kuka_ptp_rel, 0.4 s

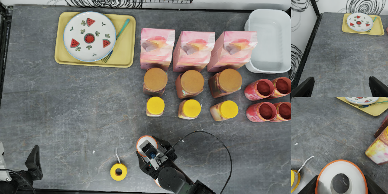R joints 55 81 26 21 8 7, 230 -14 79, 57 59 -57, 71 -70 -2, 71. L joints 5 38 51 -52 0 0, 220 326 248, 78 8 -62, 10 -99 0, 89. Camera 277 3 865, 15 -1 -99, 2 -100 1

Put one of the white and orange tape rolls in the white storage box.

R: PTP_REL {A1 -0.02, A2 -0.93, A3 0.41, A4 -1.74, A5 -0.24, A6 -0.13}
R: GRIP(67.2)
L: GRIP(90.0)
